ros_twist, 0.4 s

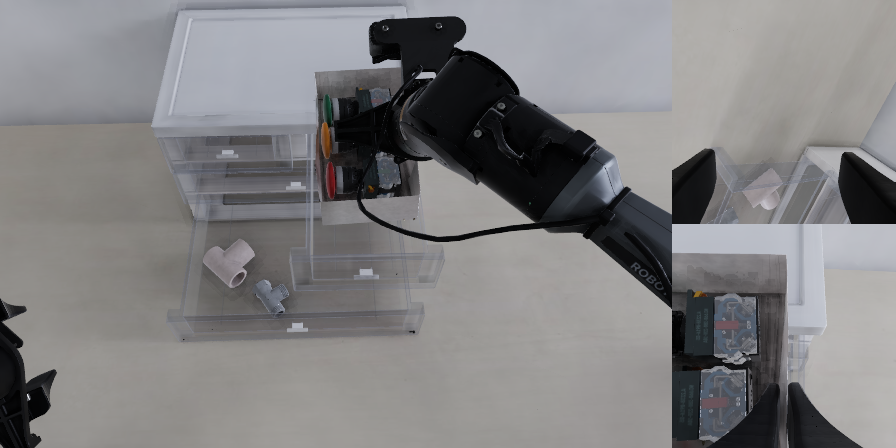R 406 -57 294, 66 -1 -75, 2 -100 3, 3. L 208 348 190, 60 9 -79, 72 36 59, 67. Camera 12 32 697, 56 -1 -83, -2 -100 0

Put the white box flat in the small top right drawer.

right_twist: {linear: {x: -0.003, y: -0.004, z: -0.059}, angular: {x: -0.01, y: -0.16, z: 0.00}}
right_gripper: {position: 0.002}
left_twist: {linear: {x: 0.000, y: 0.000, z: 0.000}, angular: {x: 0.00, y: 0.00, z: 0.00}}
left_gripper: {position: 0.067}
